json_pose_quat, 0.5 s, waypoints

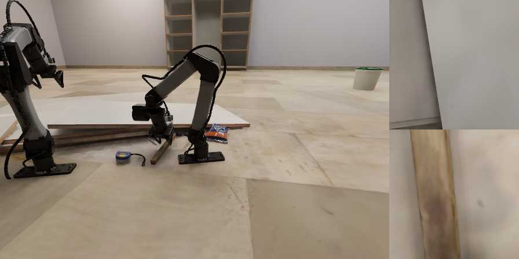R 120 -157 35, 34 -15 -93, -42 -91 0, 51. L 272 354 296, 45 0 -89, 1 -100 1, 93. Camera -738 -174 430, 92 -14 -36, -15 -99 -1
{"right": {"position": [0.120, -0.157, 0.035], "rotation": [0.039, 0.959, -0.211, 0.184], "gripper": 0.051}, "left": {"position": [0.272, 0.354, 0.296], "rotation": [0.004, 0.973, 0.007, 0.230], "gripper": 0.093}}

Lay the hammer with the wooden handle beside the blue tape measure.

{"right": {"position": [0.204, -0.179, 0.027], "rotation": [0.034, 0.968, -0.165, 0.185]}}
